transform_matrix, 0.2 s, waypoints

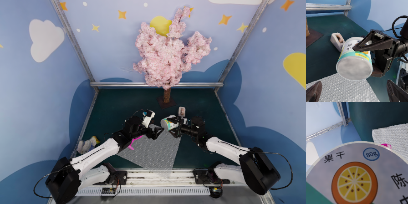R 268 -52 170, 43 87 -25, -42 -5 -91, 79. L 242 24 207, 46 -82 -35, -74 -57 35, 94. Camera -123 59 874, 63 -1 -77, -1 -100 1
right matrix: 0.800 -0.416 0.431 0.268 -0.494 -0.051 0.868 -0.052 -0.339 -0.908 -0.247 0.170; gripper: 0.079
left matrix: 0.481 -0.744 0.464 0.242 -0.097 -0.571 -0.815 0.024 0.872 0.347 -0.346 0.207; gripper: 0.094

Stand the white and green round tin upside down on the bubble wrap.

right matrix: 0.814 -0.379 0.441 0.270 -0.490 -0.039 0.871 -0.051 -0.313 -0.925 -0.218 0.182; gripper: 0.038
left matrix: 0.448 -0.766 0.461 0.239 -0.084 -0.550 -0.831 0.022 0.890 0.334 -0.311 0.218; gripper: 0.095
